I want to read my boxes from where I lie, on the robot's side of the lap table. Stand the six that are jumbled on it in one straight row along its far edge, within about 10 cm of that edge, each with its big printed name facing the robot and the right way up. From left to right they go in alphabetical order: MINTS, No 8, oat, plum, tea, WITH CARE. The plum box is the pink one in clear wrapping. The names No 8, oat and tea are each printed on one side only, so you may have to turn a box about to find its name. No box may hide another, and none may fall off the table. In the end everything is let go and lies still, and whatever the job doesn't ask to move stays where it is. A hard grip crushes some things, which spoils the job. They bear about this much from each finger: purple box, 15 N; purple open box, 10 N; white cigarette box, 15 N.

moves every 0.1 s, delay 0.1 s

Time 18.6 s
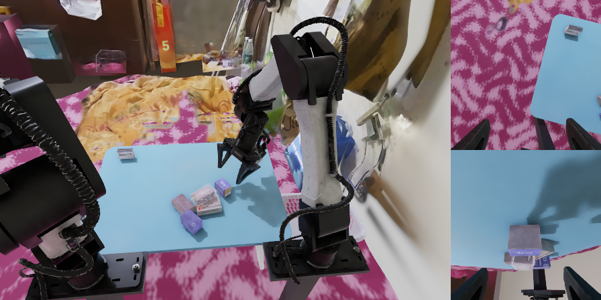C542 R508646385462586466565499424079 L402597353485590541593499537079

R494515503
R493520503503501501500
R493523502
R493523502
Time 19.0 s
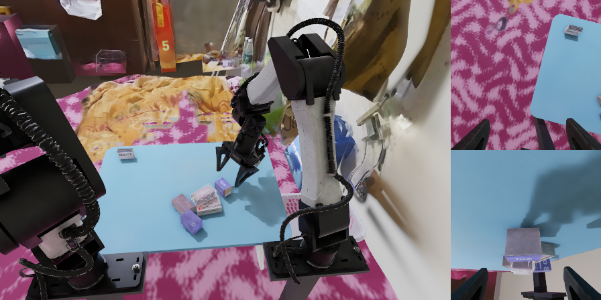C542 R507650383463586466565498424079 L402597353485590541593499537079

R492521504
R493519504502501501500
R494515504
R496511504
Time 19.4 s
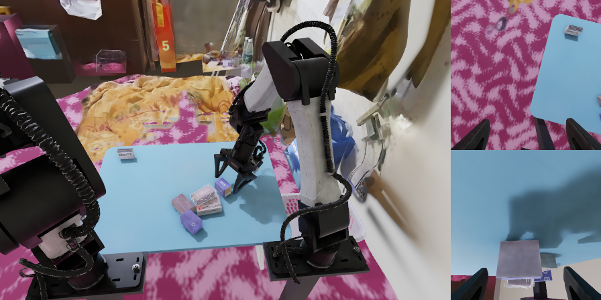C542 R506655382463586466565498424079 L402597353485590541593499537079

R496508505
R497506505
R497505505
R497505505
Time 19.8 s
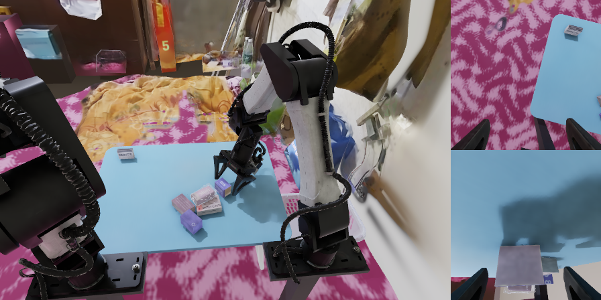C542 R506655382463586466565498424079 L402597353485590541593499537079

R497505505
R497504504
R498503503
R498501502
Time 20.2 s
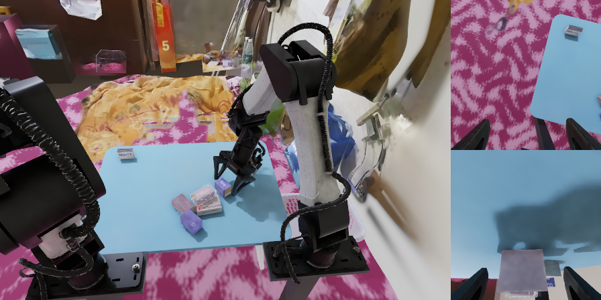C542 R506657383462587467564499423079 L401597354485590541593499537079

hold
hold
hold
hold
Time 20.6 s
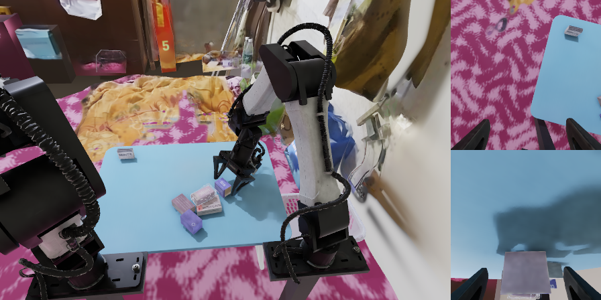C542 R506657383462587468564500423079 L401597354484590541593500537079

R499499499499500501462
R500499500499500501462
R500499500499500500480
hold
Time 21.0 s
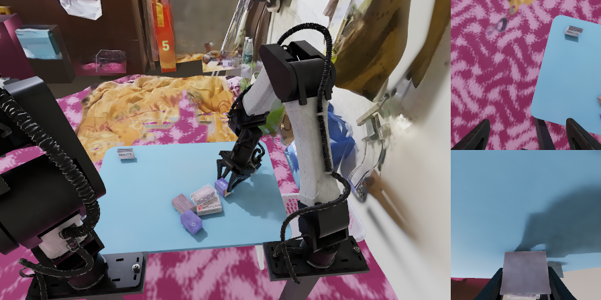C542 R505657383462586468564500423042 L401597354484590541593500537079

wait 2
R499484504501499500500
R497468508503499501500
R498454514509495501500
R499442519516490501500
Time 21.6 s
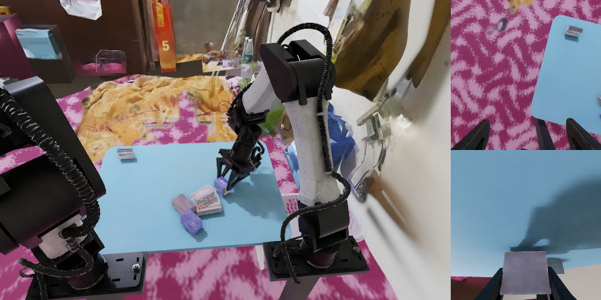C542 R505653385462586468564500423042 L401597354484590541593500537079

R502453529529482499500
R506472536540476496500
R509488544548473491500
R509494554555472488500
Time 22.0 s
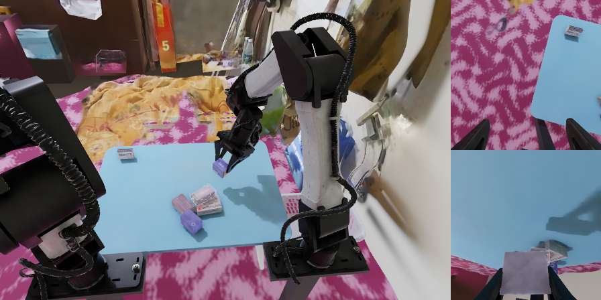C542 R504643391464592485576520438042 L401597354484590541593500537079

R506488564560473487500
R503479573563474486500
R502472576564477485500
R501466578565480484500
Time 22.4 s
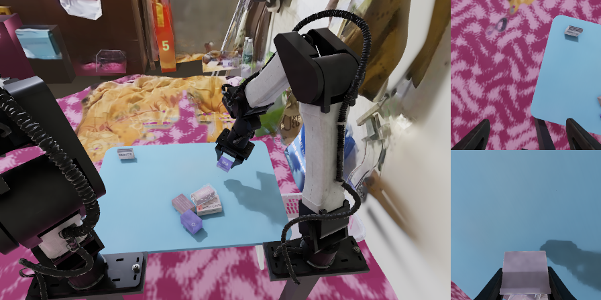C542 R506646402474595520591531473042 L401597354484590541593500537079

R503472573562484482500
R505476569560487480500
R505472567559491480500
R506472563557495480500
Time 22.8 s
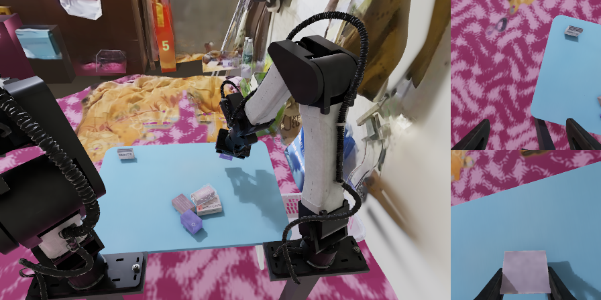C542 R507648415481581556598521503042 L401597354484590541593500537079

R505475557551498482500
R503477553548500485500
R500481546538502490500
R497482539529503495500
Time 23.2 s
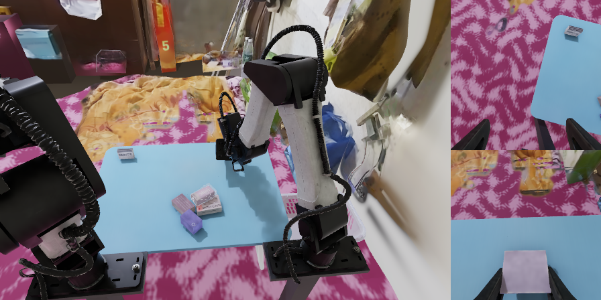C542 R508656424488563577599501514042 L401597354484590541593500537079

R497479529521503499500
R500484518514503500500
R503486510510503500500
R504489507508503500500
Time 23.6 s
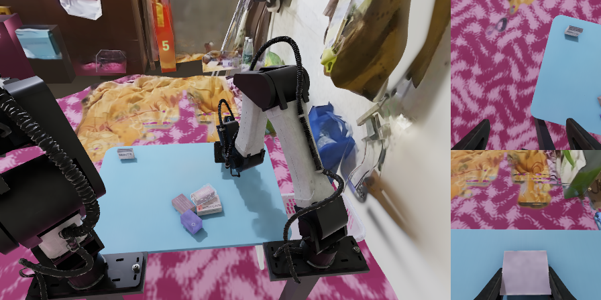C542 R507656428489556582599500514042 L401597354484590541593500537079

R505492503507502500500
R505495500505502500500
R506495500505502500500
R506496500504502500500
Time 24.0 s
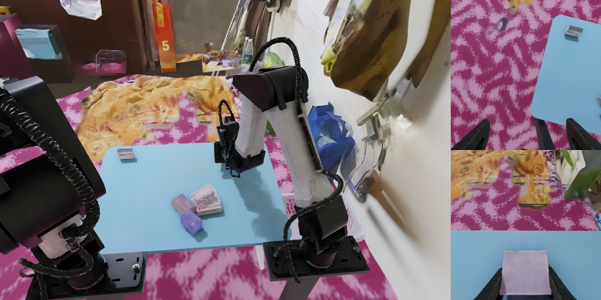C542 R507656428488555583599500514042 L401597354484590541593500537079

R506495500504502500500
R505496500504502499500
R505496500504502499500
R505495500504502499500
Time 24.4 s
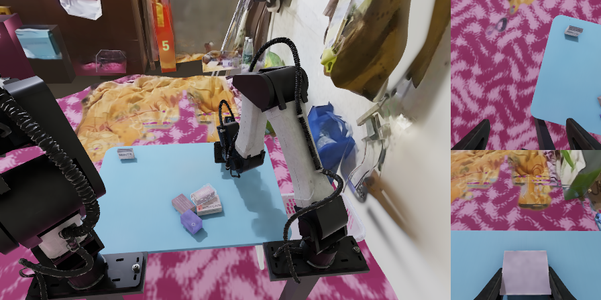C542 R507656428488554583599500514042 L401597354484590541593500537079

R505496500504502499500
R505496501503502499500
R504496502503502499500
R503496502
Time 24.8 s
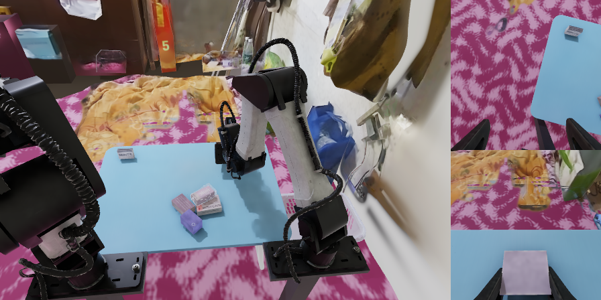C542 R508656428489553584599500513042 L401597354484590541593499537079

R502496503
R500496502
R499496502
R498496502
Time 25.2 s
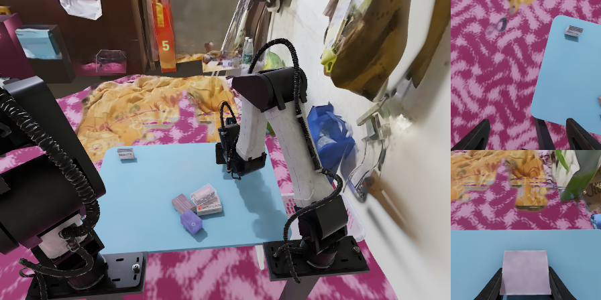C542 R509656428491553585599498512042 L401597354484590541593499537079

R498497502
R498497502
R497497502
R498497502
R498497502
R498497502
R498498501
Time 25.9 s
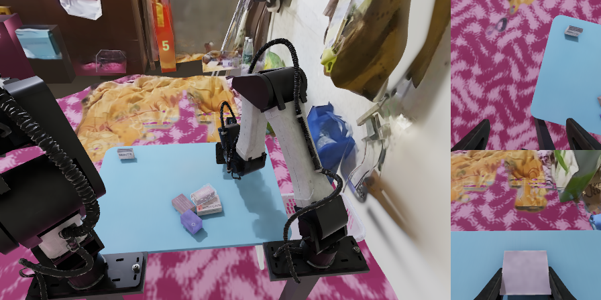C542 R509656428491552585599498512042 L401597354484590541593499537079

R498498501
R498498501
R498498501
R498499501
R498498501
R498499501
R498498501
R498499501
R498499501
R499499501
R498499501500499501533 L501501503499504503466
R499498501500499501533 L501503507497508505466
R496483506503500502517 L511510520493520509481
